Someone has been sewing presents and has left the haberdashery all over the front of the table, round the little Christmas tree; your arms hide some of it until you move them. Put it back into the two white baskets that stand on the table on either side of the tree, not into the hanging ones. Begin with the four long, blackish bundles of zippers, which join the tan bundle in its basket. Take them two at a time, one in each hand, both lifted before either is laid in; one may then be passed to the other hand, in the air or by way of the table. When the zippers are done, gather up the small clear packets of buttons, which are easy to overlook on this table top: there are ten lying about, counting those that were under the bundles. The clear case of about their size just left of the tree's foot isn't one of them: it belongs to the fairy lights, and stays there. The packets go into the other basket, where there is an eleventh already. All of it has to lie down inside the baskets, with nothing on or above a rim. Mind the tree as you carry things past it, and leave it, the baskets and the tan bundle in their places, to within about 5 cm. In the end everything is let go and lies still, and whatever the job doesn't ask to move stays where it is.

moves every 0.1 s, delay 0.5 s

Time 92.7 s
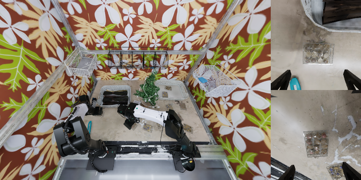C551 R492687307501600499565500576085 L411687333500596527600500503090

R499521500 L504514501
R500521499 L504515500
R501522499 L505516498
R503523498 L505516498
R503521498499498499460 L505513497499502500460
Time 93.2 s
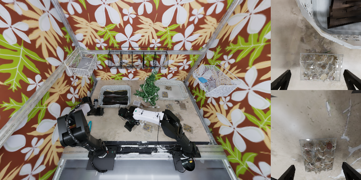C551 R492697307501600499564500576085 L410696336499596527600500504090

R503521498499498499460 L506512496499502500460
R504521497499499499468 L505511494498502500461
R505521496498498498483 L506511493498502500461
R505521495498498498484 L506511492497502500461
R505521495498498498484 L506511492497502500490
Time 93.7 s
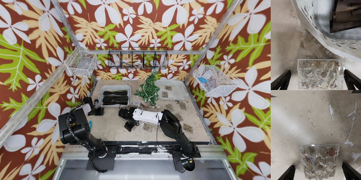C551 R491699307500600500564500576076 L410699338499596529600500504082

R505509495498499498490 L506498489497501500490
R505497495497499498490 L507485486497501500490
R511481501497499498490 L517466482497501500490
R516465508498498499490 L526448481
R522458517 L531440485
R528453523 L532442488
R522462519 L522463488
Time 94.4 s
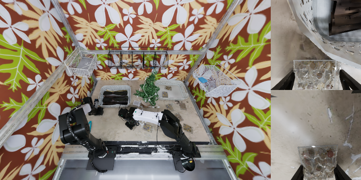C551 R491699308500600501564499577052 L410699338499596529600500504074

R513473511 L512482488497498498490
R505485502 L504494489497498499490
R502490498499497501490 L502495494
R500490498 L501494497
R499490499 L500493499
